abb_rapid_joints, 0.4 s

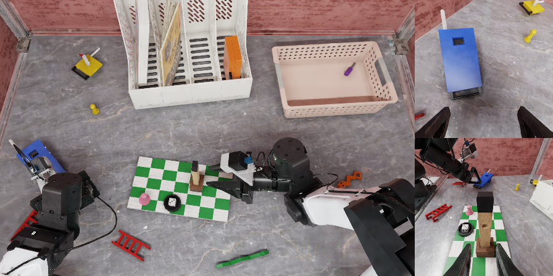R joints 28 101 31 47 -53 -18, 262 -10 98, 11 96 -25, 99 -11 -1, 31. L joints -10 53 14 -8 -28 -34, 251 334 61, 67 34 -65, 52 -85 9, 84. Camera 12 -6 847, 42 1 -91, 2 -100 -1
T_ROB_R: MoveAbsJ [28.2,101.1,30.6,47.4,-52.8,-18.2], vmax, fine, tool0;
T_ROB_R: g_MoveTo 30.6;
T_ROB_L: MoveAbsJ [-9.8,53.5,14.2,-7.8,-28.1,-34.1], vmax, fine, tool0;
T_ROB_L: g_MoveTo 83.6;

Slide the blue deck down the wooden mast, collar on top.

T_ROB_R: g_MoveTo 30.7;
T_ROB_L: MoveAbsJ [-7.3,67.9,8.8,22.4,-40.7,-28.4], vmax, fine, tool0;
T_ROB_L: g_MoveTo 82.0;
